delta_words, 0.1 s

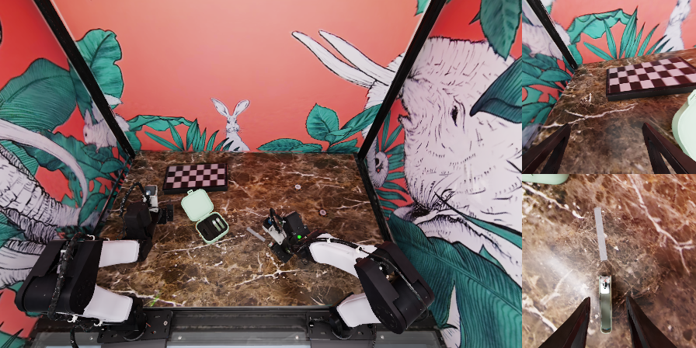R 77 839 350, -34 88 33, 68 -1 73, 46. L -376 762 487, -15 38 91, 98 19 8, 91. Camera 869, 1 77 64, 100 -2 0

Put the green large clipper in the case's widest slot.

R left 1 down 5 near 2 tipnear 1 open 1 L right 0
